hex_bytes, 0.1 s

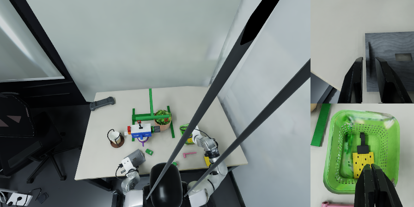R 253 913 438, -2 78 62, 96 -16 23, 0. L -193 982 268, -42 68 60, 83 2 55, 15. Camera 1023, -1 78 62, 100 1 0

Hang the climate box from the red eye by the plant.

800800800800800800FFF8388147FF7E686087BCED
